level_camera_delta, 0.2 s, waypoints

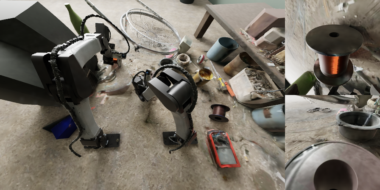R 67 522 391, 44 22 87, 89 -3 -45, 93. L -230 434 510, -13 82 56, -13 55 -83, 93. Camera 551, 1 91 41, 100 -1 0

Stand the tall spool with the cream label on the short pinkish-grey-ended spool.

R483487464501500500501 L498521517499499500500
